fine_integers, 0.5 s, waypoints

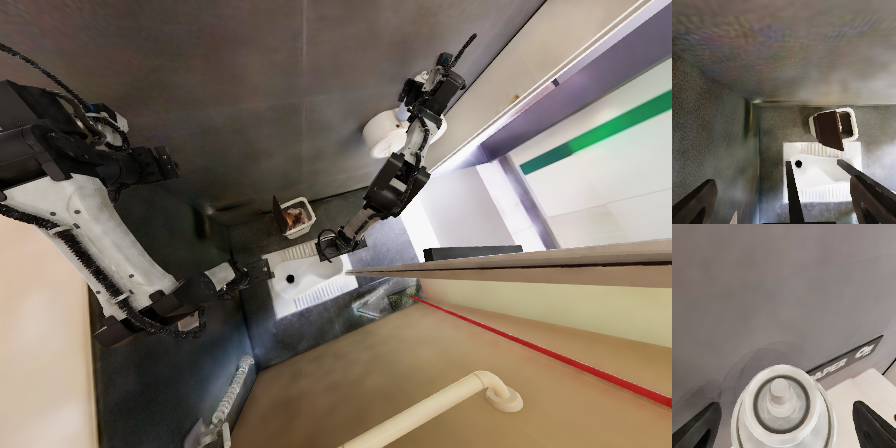R 405 -565 984, 86 -42 -28, -45 -89 -2, 94. L 279 246 974, 48 -1 -88, 1 -100 2, 94. Camera -62 -25 1435, 19 -23 -95, -32 -94 16
40516,-56512,98372,22584,-5474,16991,9400,27926,24610,97358,30293,201,7779,9400

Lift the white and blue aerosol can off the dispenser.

40548,-56575,98513,22502,-5508,16946,9020,27925,24608,97362,30291,200,7780,9400
